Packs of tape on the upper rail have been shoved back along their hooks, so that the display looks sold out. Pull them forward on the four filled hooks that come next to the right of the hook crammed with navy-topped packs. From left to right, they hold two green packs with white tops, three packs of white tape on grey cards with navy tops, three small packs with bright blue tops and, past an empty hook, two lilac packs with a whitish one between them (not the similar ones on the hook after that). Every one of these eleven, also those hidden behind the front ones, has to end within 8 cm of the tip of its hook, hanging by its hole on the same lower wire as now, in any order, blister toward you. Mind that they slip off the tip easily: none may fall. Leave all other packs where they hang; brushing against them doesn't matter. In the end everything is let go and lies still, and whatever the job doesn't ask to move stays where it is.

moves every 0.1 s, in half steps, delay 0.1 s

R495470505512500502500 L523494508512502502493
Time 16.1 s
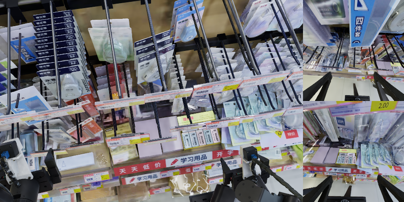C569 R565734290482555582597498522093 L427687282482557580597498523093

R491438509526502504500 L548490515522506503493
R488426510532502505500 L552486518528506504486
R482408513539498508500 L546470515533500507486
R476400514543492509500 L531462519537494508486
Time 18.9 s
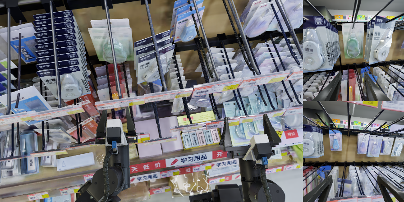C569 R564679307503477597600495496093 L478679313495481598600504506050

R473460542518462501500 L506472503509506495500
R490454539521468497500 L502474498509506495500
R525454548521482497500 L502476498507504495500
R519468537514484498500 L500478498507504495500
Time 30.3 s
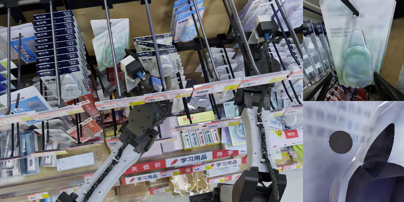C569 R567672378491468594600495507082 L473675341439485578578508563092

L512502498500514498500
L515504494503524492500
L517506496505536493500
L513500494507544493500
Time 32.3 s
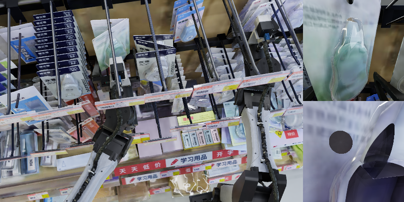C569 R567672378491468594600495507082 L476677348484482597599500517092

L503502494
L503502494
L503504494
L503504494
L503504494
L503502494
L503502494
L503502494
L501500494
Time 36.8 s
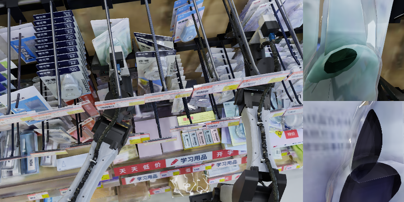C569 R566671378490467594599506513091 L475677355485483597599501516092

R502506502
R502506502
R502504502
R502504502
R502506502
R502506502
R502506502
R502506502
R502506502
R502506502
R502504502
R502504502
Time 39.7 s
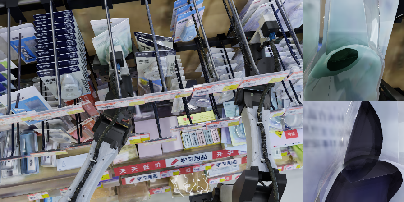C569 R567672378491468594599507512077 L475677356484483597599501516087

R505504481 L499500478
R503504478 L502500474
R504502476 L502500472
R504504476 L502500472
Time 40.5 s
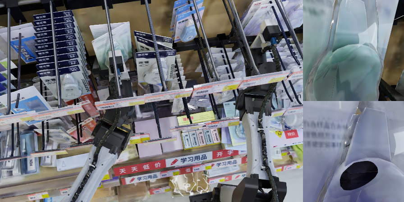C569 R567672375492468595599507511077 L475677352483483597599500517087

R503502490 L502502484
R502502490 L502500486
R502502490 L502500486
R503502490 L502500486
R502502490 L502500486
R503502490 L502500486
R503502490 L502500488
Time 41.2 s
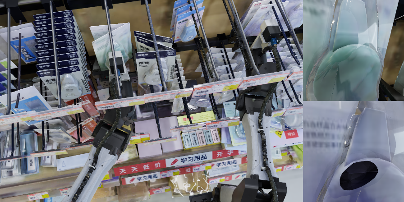C569 R567672375491469595599507511077 L476677351484483597599500517087

R502502490 L501502492
R502502490
R503502490
R502502490
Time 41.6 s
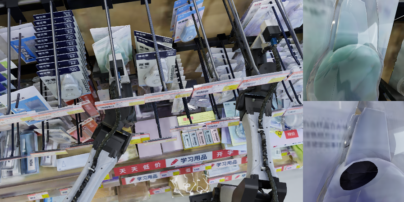C569 R567672375491469595599507511077 L476677350484483597599501517087

R503502490
R503502490
R503502490
R502502490
R502502490
R501502492
R501502494
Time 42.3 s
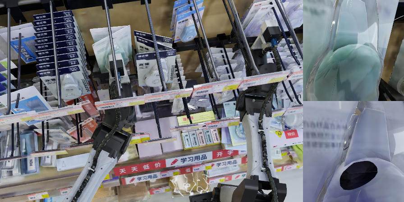C569 R567672374491468595599507511077 L476677350484483597599501517087

R501502494
R501502494
hold
hold
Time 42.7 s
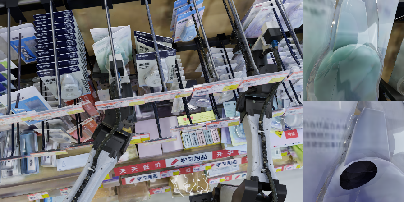C569 R568672373491468594599507512077 L476677350484483597599501517087

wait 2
R505502479 L503502482
R509502457 L506502462
R514502435500500498490 L509502443
R515502427499498496490 L508500432
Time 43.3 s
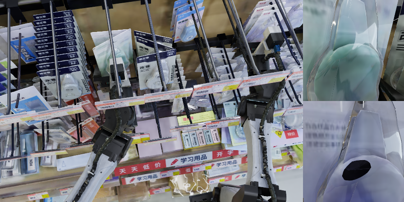C569 R569672367492467594599507511077 L477677345485482597599500516087

R518500424499498492490 L509500429498502502490
R518500422500498490490 L508498424498508502490
R508500447501496492490 L504500448498506502490
R506500450501496494490 L503498452498512502490
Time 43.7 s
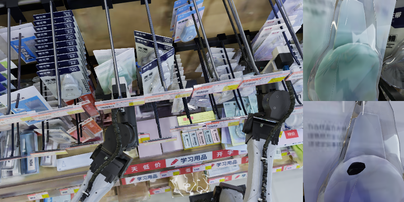C569 R573672354491467594599503511077 L479676333489482598599500511086

R508500449499496494490 L507498453498516502490
R510498445501498494490 L510498451498520502490
R508498449 L511498453498520502490
R499498467 L509498471498516500490
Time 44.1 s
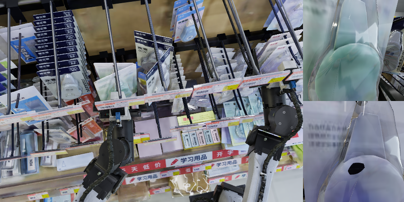C569 R575672345490467594599500511077 L480676325497482598600502503086

R499498480 L507498483500512498490
R500496490 L505500493498508498490
R499496496 L503500496499506496490
R498496500500498500517 L502502498499504496514
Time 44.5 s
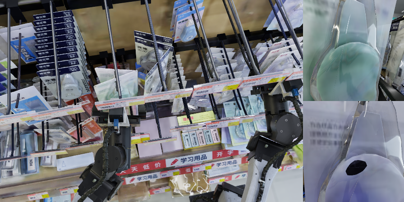C569 R575672343488467594599500512077 L481676323501482598600502500086

R500496500500498500517 L502502498498504498507
R500496500500500500513 L502500498498502498506
R502496500
R502496500 L500494500
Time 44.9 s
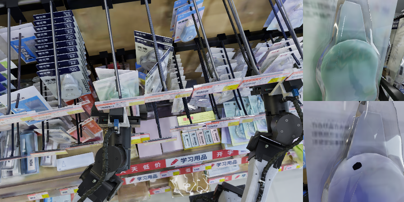C569 R575672343488467594599500513092 L481677322502483599600503499092

R502494500 L498494500
R503498478 L497496479
R507500455 L496498459
R508500432 L495500441
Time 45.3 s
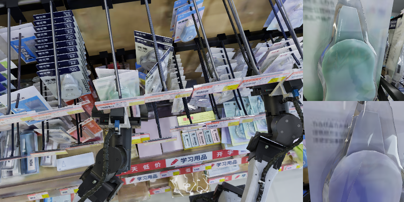C569 R576673340489468594599500512092 L482677320503483599600502497092

R506498424 L492500434
R500500421 L484502433
R496506422498492502500 L478506432500492500500
R492506448495490503500 L476506456500490502500
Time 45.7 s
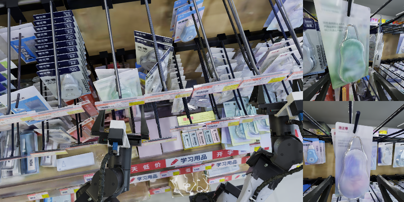C569 R579672326492465593600499508092 L482677308505482598600500494092

R466506460495484503500 L458504459502488502500
R443504465495482503500 L444504459502488502500
R452504470495486503500 L449504466502490500500
R443504479495488503500 L444494467504492499500
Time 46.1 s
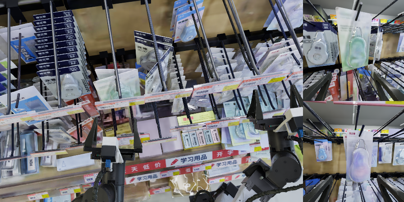C569 R572672317486465593599498514092 L475678300502480598600500498092

R431506487495486503500 L445498473504492501500
R430510493493488505500 L450508480501492506500
R435502490496496501500 L458508483499494506500
R441498491496502501500 L468502487499496506500
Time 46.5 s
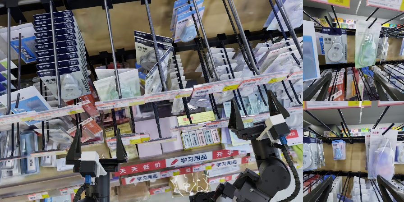C569 R557674315472467590596500529092 L466677294497476597600498502092

R462494494496510499500 L485504494
R469492493498516498500 L494504499499500506500
R472492496498520498500 L501504504
R455488493498516498500 L503502505
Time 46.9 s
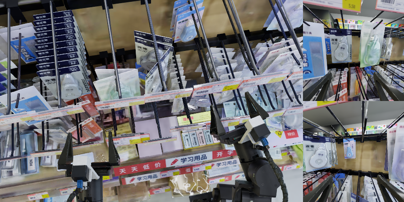C569 R543676313463469588592501540092 L463677293497476597600499503092

R458482494500520498500 L501500504
R493478503502530498500
R494478513502532498500
R482474511504528501500
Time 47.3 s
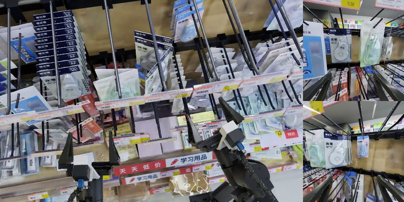C569 R532677311460472587591499541092 L463677293497476597600499503092

R460468500506516503500
R450468496505514505500
R454468499505514505500
R456466497505512507500
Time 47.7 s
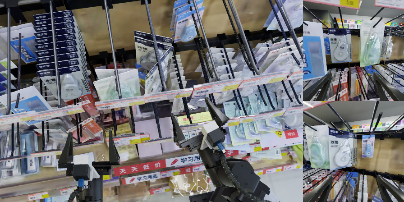C569 R520676309458473587590497543092 L463677294497476597600500503092

R474468500505512509500
R482464501504510511500
R486462500506508511500
R482462497506506511500
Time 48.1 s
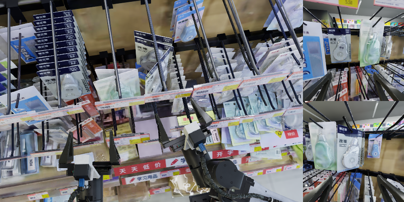C569 R513677310460474588591496541092 L464678294498476597600501503092

R482464497505504509500
R486464496505504509500
R492464497505504509500
R499464496504502511500
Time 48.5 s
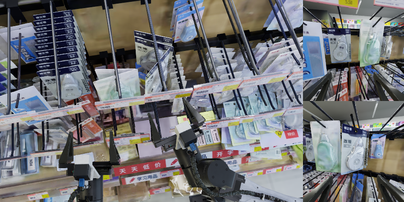C569 R509676310460473588591496540092 L464678294498477597600501503092

R497466495505502509500
R494468497503502509500
R488468496503502509500
R490470497503502507500
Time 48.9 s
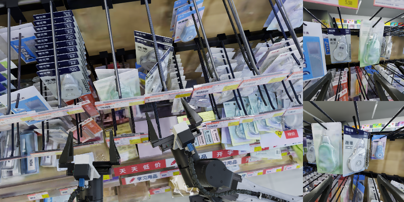C569 R507676310461472588592497540092 L464677294498476597600501503092

R497472495503502507500
R505470497503502507500
R507470497503502507500
R507470497503502507500
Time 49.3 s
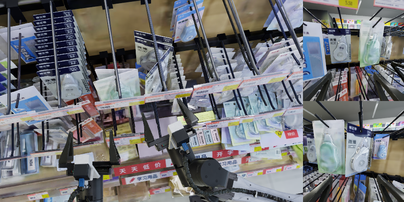C569 R505676310460473588592496540092 L464677294498476597600501503092

R507472497503502507500
R505472497503502507500
R505476497503502507500
R503482496
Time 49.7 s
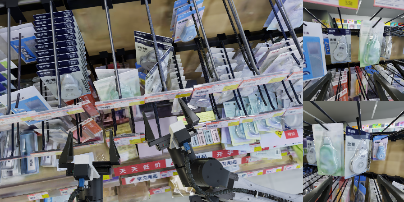C569 R506674310461472588592497540092 L464677294498476597600501503092

R503484496
R501486496
R500486498
R500486498
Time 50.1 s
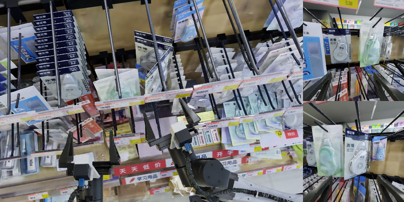C569 R506674310462471588592498539092 L464677294498476597600501503092

R500488498
R500486498
R500488498
R500488498
R500486498
R500488498
R500488498
R500486498
R500488498
R500488498
R500488498
R500488498
R500488498
R501486496
R501488496
R501488518
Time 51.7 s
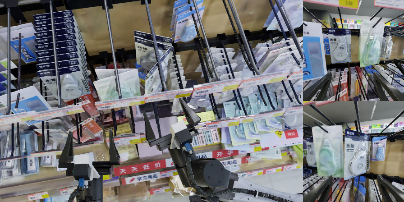C569 R506674309462471588592498539092 L463677294497476597600500503092

R502488543
R498488554
R488494551
R480498539500490500500
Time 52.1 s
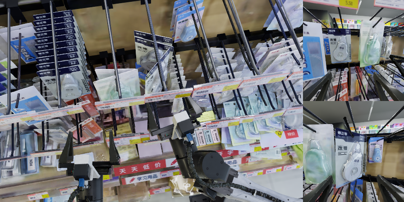C569 R508673317466470589594499535092 L463677294497476597600500503092

R480498535500488500500
R484496536500490500500
R488490537500490502500
R485490546500492502500
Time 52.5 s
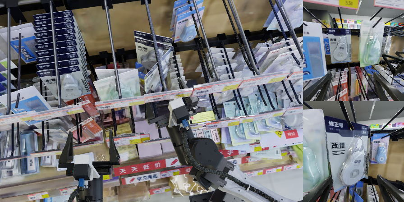C569 R506674324464471589593497537092 L463677294497476597600500503092

R479492556500492502500
R474494561500492502500
R472494563501492504500
R473488559503492507500
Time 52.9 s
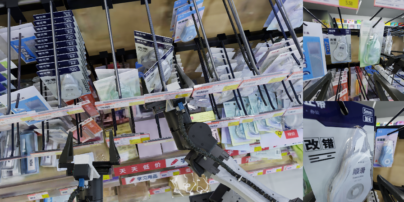C569 R504676335464474589593496537092 L463677294497476597600500503092

R471480554505492507500
R474476553505492509500
R478474551505494509500
R484478552505494509500
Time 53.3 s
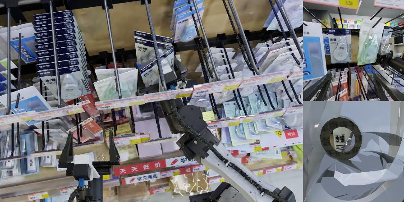C569 R500676345462474589592497538092 L463677294497476597600500503093

R486482552505496507500
R491484535505496505500
R491484531503500505500
R494484527503502505500
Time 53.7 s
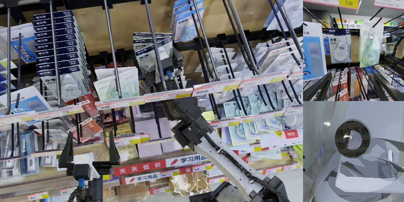C569 R498676352462474589592497538092 L463677294497476597600500503093

R497482532505506505500
R500488524503504505500
R503492523503510505500
R503488521503516505500
